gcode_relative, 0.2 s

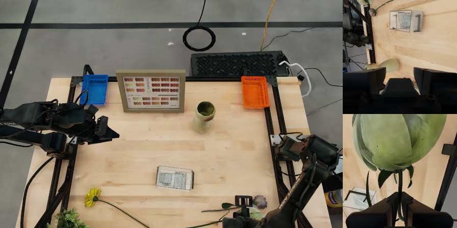R -268 -207 126, 17 28 -95, -99 4 -16, 3. L -12 203 255, -4 -75 -66, 2 66 -75, 45. Camera -275 -10 1047, 40 2 -91, 1 -100 -1

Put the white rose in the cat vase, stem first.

T1 G91 G1 X21.4 Y4.1 Z17.5 A0.6 B-3.4 C6.1 S0.0
T2 G91 G1 X0.0 Y0.0 Z0.0 A0.0 B0.0 C0.0 S45.5
